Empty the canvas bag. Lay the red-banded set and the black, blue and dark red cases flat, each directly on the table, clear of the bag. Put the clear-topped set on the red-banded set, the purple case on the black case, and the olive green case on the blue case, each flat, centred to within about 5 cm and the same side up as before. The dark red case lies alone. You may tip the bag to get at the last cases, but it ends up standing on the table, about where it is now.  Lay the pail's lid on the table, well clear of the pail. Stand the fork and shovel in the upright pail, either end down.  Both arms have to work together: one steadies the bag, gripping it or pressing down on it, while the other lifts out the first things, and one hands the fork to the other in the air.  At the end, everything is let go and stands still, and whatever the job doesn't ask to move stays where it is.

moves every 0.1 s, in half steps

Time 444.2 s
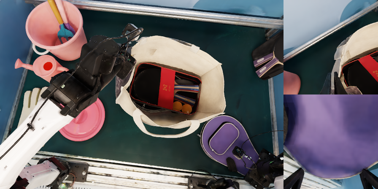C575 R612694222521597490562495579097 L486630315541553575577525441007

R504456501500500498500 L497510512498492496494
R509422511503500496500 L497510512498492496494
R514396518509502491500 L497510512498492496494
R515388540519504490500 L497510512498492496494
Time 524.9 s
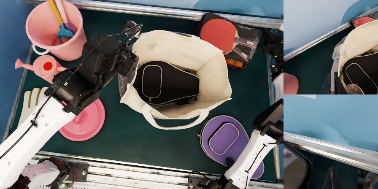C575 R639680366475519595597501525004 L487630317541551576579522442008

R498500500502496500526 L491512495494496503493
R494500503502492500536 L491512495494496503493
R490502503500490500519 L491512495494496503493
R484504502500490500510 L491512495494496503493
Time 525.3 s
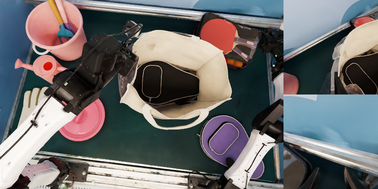C575 R639679367474518595596500527044 L487630317541551576579522442008

R478510499498490500500 L491512495494496503493
R474512501498490500500 L491512495494496503493
R470514502496490502500 L491512495494496503493
R468516502496490502500 L491512495494496503493
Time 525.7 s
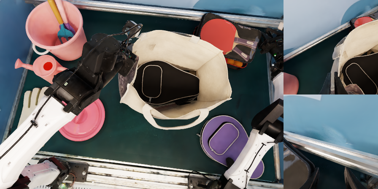C575 R637680367472518594596499529044 L487630317541551576579522442008

R468516502496490502500 L491512495494496503493
R460518503496488502500 L491512495494496503493
R456520503496488502500 L491512495494496503493
R456520503496488502500 L491512495494496503493
R450522504494486503500 L491512495494496503493
R446522505494484503500 L491512495494496503493
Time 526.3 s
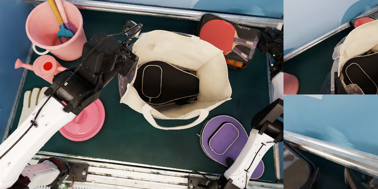C575 R636680368471518594596498530044 L487630317541551576579522442008

R450522502494486503500 L491512495494496503493
R452522502495486505500 L491512495494496503493
R462520499496488502500 L491512495494496503493
R469518498497490504500 L491512495494496503493
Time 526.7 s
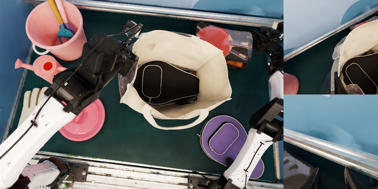C575 R633681369469519593595498532044 L487630317541551576579522442008

R469518498497490504500 L491512495494496503493
R469518498495490505500 L491512495494496503493
R469518496495490505500 L491512495494496503493
R469518498495490505500 L491512495494496503493
R469518498495490505500 L491512495494496503493
R471516497493490505500 L491512495494496503493
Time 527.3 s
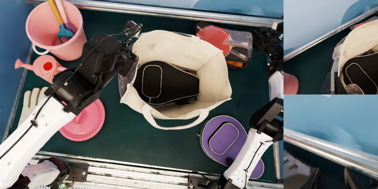C575 R632681369469518593595497532044 L487630317541551576579522442008

R471516497495490505500 L491512495494496503493
R473516497495490505500 L491512495494496503493
R473516497493490505500 L491512495494496503493
R475516497493492505500 L491512495494496503493
R475516497493492505500 L491512495494496503493
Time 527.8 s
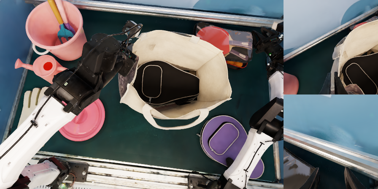C575 R632681369469518593595497532044 L487630317541551576579522442008

R475516497493492507500 L491512495494496503493
R475514497493492507500 L491512495494496503493
R480510498495494505500 L491512495494496503493
R484506502 L491512495494496503493
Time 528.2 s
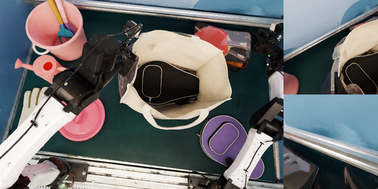C575 R631683368465519592594500535044 L487630317541551576579522442008

R488502501 L491512495494496503493
R490498503 L491512495494496503493
R495496505 L491512495494496503493
R497496504 L491512495494496503493
R499494504 L491512495494496503493
R499494504 L491512495494496503493
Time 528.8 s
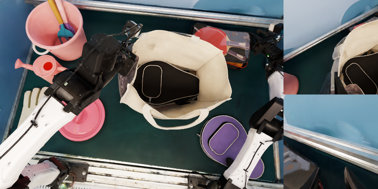C575 R630684368464520591593501537044 L487630317541551576579522442008

R499496504 L491512495494496503493
R500494504 L491512495494496503493
R506492501 L491512495494496503493
R512488501504504498500 L491512495494496503493
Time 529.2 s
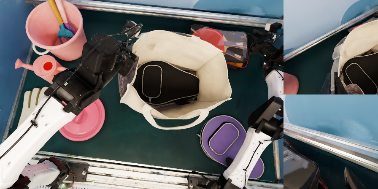C575 R626685368462522590592503538044 L487630317541551576579522442008

R522486499506504497500 L491512495494496503493
R526484499507506495500 L491512495494496503493
R526482499507506495500 L491512495494496503493
R535474488507506495500 L491512495494496503493
R545466476507506495500 L491512495494496503493
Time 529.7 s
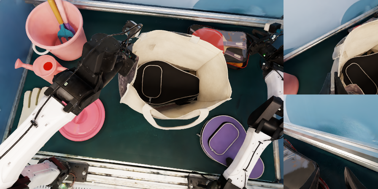C575 R626685368462521590592503539044 L487630317541551576579522442008

R539442477509510493505 L502484486503500506493
R532418482509512491505 L511456478511504509493
R518392484506516487508 L522434469518508512493
R506370483506518481506 L530416466524512511493
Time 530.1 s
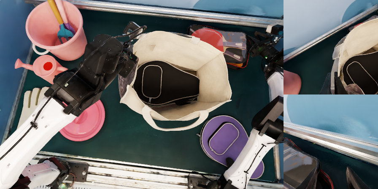C575 R627683364464524590593505536052 L487629316538552576578527443008

R499356472505518477510 L538410465525518509493
R492350465507516473507 L544408464527522507493
R493364461505516471500 L552404463529528505493
R504390451501516472509 L560400460531532502493
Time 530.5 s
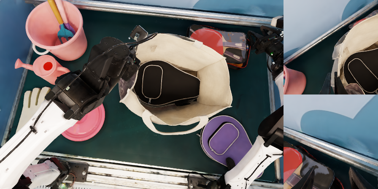C575 R619664359467527590593497535062 L489626313535554577574534442008

R513410444497518474509 L564398460530536500493
R513420438495518474500 L567398455528538501493
R520436453497516478500 L560406460526534497493
R516432452499514478505 L565404454526536497493
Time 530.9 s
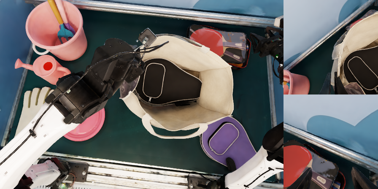C575 R616655351470533590594491534070 L492623311537552577569540439008

R514430446497514476505 L570404449526540497493
R512440446495514478500 L570404449526540497493
R511428444497514476505 L573404441526544497493
R507424441499512476505 L574406432524546497493
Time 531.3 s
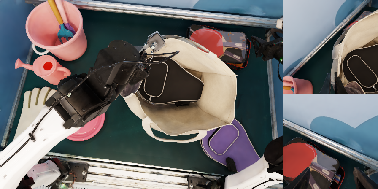C575 R613649343473538589593486534077 L495618308541551576561546436008

R504428431495512474507 L577406422526550499493
R501428427495512474505 L576408414526552499493
R501430427495512474508 L572412411528552499493
R499436426495512474505 L567414407528550499493
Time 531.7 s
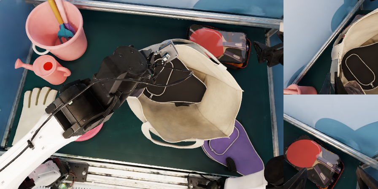C575 R608639333477542588592479534086 L501613304547547575551554434008

R501440425493512475507 L565418403526548501493
R501442423493514473505 L560422402524544501493
R501442423493514473507 L559436406520540500493
R498442422493514473505 L555450409514536498493
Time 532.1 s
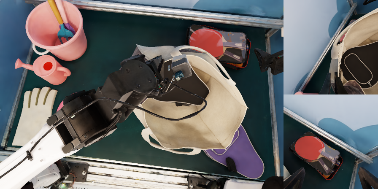C575 R603631322481547586590472535095 L506609297552542574542562434008

R501438423493512475500 L539466437505532495493
R501438423495512474500 L524480463497528492493
R509454442495512478500 L521482471495526491493
R507446443497512478500 L522482467495526491493
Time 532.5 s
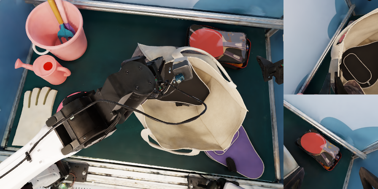C575 R599624313485551585587466536096 L506609297554543573541562433008

R507440441499514476500 L527478458497526492493
R510442450501514478500 L529476456499526492493
R507428443503512475500 L529476456499526492493
R504422437505512475500 L529476454499526492493
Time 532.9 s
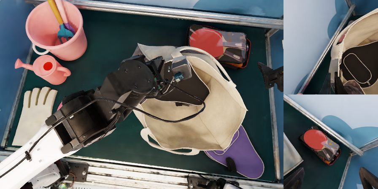C575 R596619306489554584585462536096 L506609297554543573541562433008

R501424425503512473500 L529476456499526492493
R496426418501514474500 L527478458499524494493
R496430416499514472500 L526480463499522494492
R496436416499514472500 L519484472497516494492
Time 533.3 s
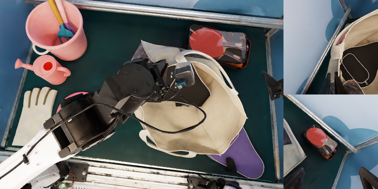C575 R592611296493554584582455536096 L507607295558542570537563432009

R497446414497514474500 L514488480495512493492
R497452412495516474500 L510492487495508493492
R497456410495516474500 L507494489495504493492
R497460408495516476500 L505494493495502493492
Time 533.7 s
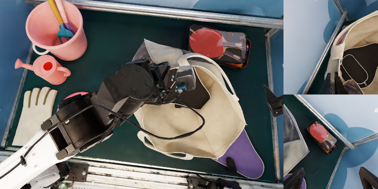C575 R586604283499557582577449537096 L508606293562542567533563430009

R496472406495516476500 L504496498495500495492
R496480406493518479500 L502498500495498495492
R497488408491516479500 L502498502497496494492
R499494407491518479500
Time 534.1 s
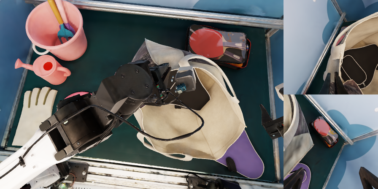C575 R580603270504560580574445538096 L509606292563542565534561428009

R499496409494516481500 L500498504
R500494415498516482500 L501500506
R510496434498516486500 L501500506
R515498446501516490500 L501500506
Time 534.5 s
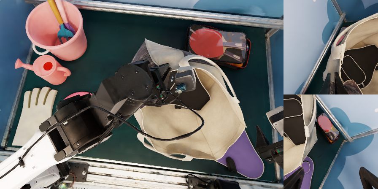C575 R576602258507560580570440539096 L509606292563542565534560428009

R517498456503514492500 L501500506
R515498462503512494500 L501500506
R514494464505512493500 L501500506
R515492476505512493500 L501500508
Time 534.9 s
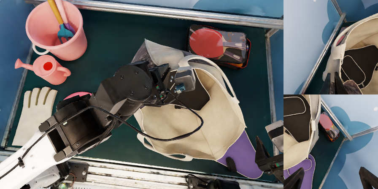C575 R575602252507559580570439539096 L509606292563542565535560428009

R516492480505512493500 L501500508
R520492481505512493500 L501500506
R519490477507514493500 L501500506
R519488475507512493500 L501500506
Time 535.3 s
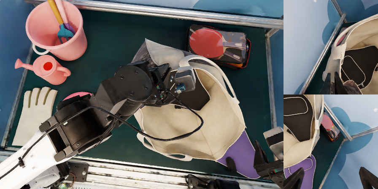C575 R574602250507559581569439539096 L509606292563541565535560428008

R517488476507512493500 L501500506
R520488481507512493500 L501500506
R519490488505512495500 L501500506
R519490492505512495500 L499500506
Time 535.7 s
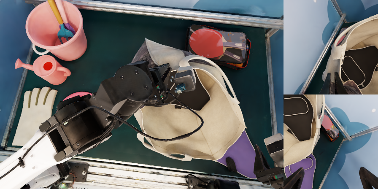C575 R573602248507558581569438538096 L509606292564541565535560428008

R520490496505512495500 L499500506
R522490495505512495500 L499500506
R522490495505512495500 L499500506
R518488496505510495500 L499500504
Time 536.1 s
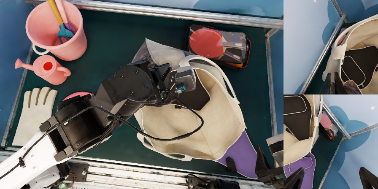C575 R575602247510557581570438535096 L509606292564541565535560428008

R510490499503506496500 L499500504
R508492501503504496500 L499500504
R506492501
R502492502
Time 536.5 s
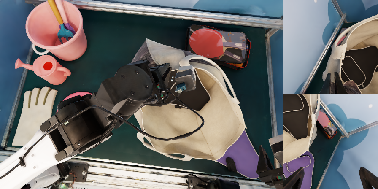C575 R576602247513557581570436533096 L509606292563541566536560428008

R500494502
R498494502
R498496500
hold
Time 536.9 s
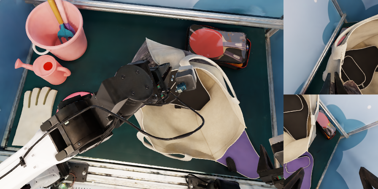C575 R576601247513556582569436533096 L509606292563541566536560428008

hold
R501498524498502500500
R502498550494506499500
R495522561484508498500
R495550561473514495500
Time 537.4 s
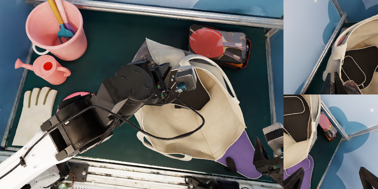C575 R573602253511559580568437538096 L509606292563541566536560428008

R482566534473514493500
R471572510475512491500
R463570490479508493500
R464572482481506490500
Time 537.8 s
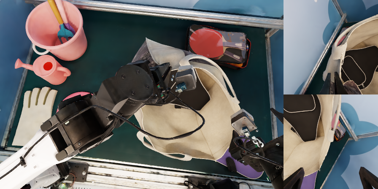C575 R564611258510568573564440547096 L509606292563541566536560429008

R462572489485506492500
R461570495487504494500
R464570502487502494500
R465572510487500494500
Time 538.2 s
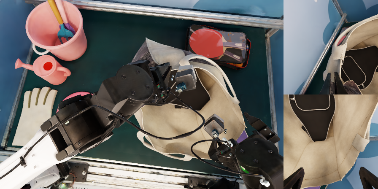C575 R556620256508572569561441553096 L509606292563541566536560429008

R472580520487498492500
R477584527485498490500
R484586534485498490500
R485584538485496490500
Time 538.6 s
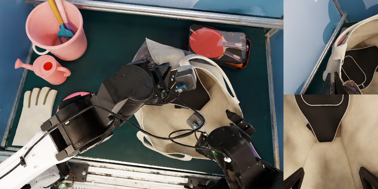C575 R551634260511577563558444559096 L509606292563541566536560429008

R489584542485494490500
R493584545485494490500
R498584547485494490500
R500584548485494490500
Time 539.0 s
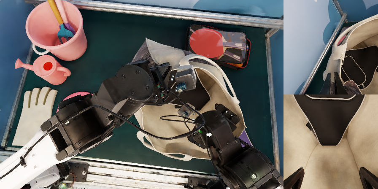C575 R550647267514581557555446563096 L509606293563541566536560429008

R504584548485492490500
R506580548487492490500
R506560534489492493500
R509552527489494493500
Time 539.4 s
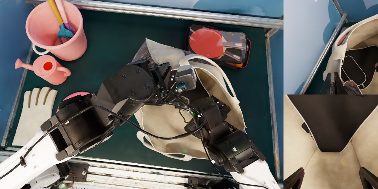C575 R551657274516583554552447566096 L509606293563541566536560429008

R513546521489496493500
R516550518487496492500
R518552512485496492500
R515540504487496494500
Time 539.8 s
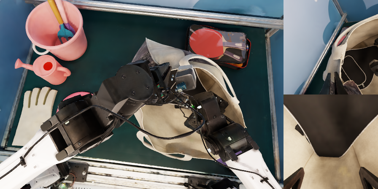C575 R552661278518584552552447568096 L509606293563541566536560429008

R514534500487496494500
R514534498487498494500
R516536498485498494500
R516538496483498492500
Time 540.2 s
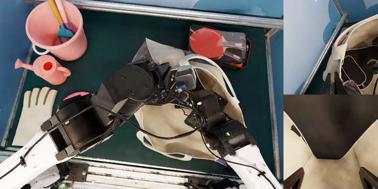C575 R553663280518584551551448568096 L509606293563541566536560429008

R518538496483498492500
R518538496483498494500
R515530494487498494500
R511524491487498496500
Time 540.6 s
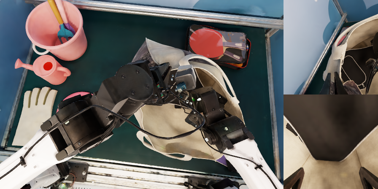C575 R555666281520585549551449569096 L509606293563541566536560429008

R509522489489496495500
R508522487487496496500
R508522487487498496500
R508522487487498496500
